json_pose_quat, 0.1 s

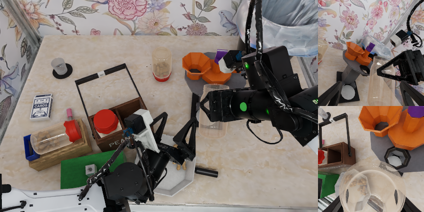R 295 -126 230, 49 40 -78, 30 -91 -28, 72. L 242 -27 236, 87 -48 11, -45 -70 56, 92. Camera 3 -1 710, 51 3 -86, 3 -100 -2
{"right": {"position": [0.295, -0.126, 0.230], "rotation": [0.181, -0.936, -0.107, -0.282], "gripper": 0.072}, "left": {"position": [0.242, -0.027, 0.236], "rotation": [0.387, 0.667, 0.031, 0.636], "gripper": 0.092}}

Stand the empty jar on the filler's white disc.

{"right": {"position": [0.302, -0.127, 0.220], "rotation": [0.143, -0.920, -0.070, -0.359], "gripper": 0.066}, "left": {"position": [0.254, 0.006, 0.234], "rotation": [0.381, 0.683, 0.014, 0.623], "gripper": 0.091}}
